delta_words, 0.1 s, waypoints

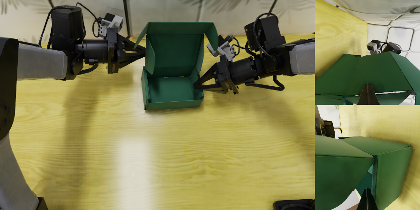R 112 567 320, -87 49 -5, 48 87 6, 0. L -31 518 387, 97 19 15, 18 -98 6, 0. Camera 635, 1 91 42, 100 -1 0

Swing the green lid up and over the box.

R right 1 down 7 away 1 tipright 1 L right 3 up 3 near 6 cw 2 tipright 1
